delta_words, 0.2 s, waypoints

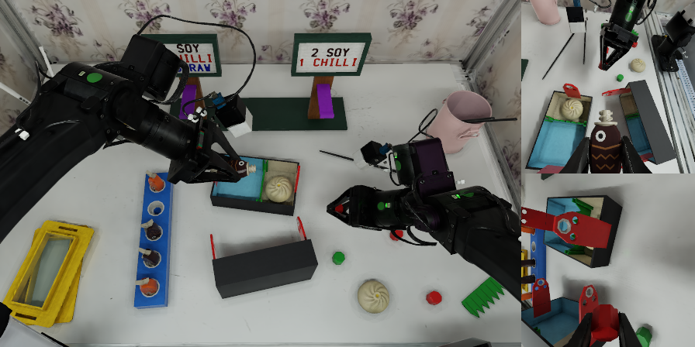R 142 615 268, -59 75 30, 80 59 11, 21. L -46 485 283, 77 64 -10, -1 -14 -99, 27. Camera 717, 0 87 49, 100 0 0

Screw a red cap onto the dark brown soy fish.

R left 62 up 78 away 8 tipaway 1 ccw 2 tipleft 30 close 5 L right 1 up 3 near 7 tipnear 2 close 6
